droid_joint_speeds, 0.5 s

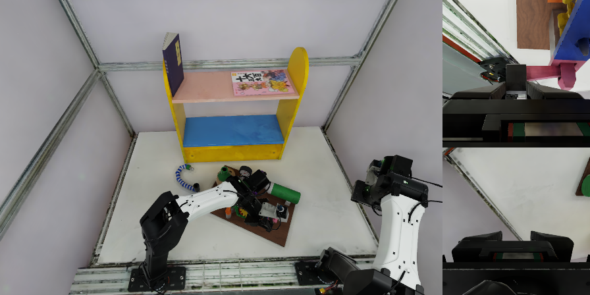R joints -31 61 69 -73 1 -3, 190 -425 220, 35 -24 -91, 49 87 -4, 42. L joints -57 108 82 -42 40 51, 139 -108 127, -37 -58 -72, 88 -47 -7, 21. Camera -118 62 877, 65 -1 -76, -3 -100 -2

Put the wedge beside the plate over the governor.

[0.00, 0.00, 0.00, 0.00, 0.00, 0.00, 0.54, 0.00, 0.00, -0.01, 0.05, -0.04, 0.00, 0.89]
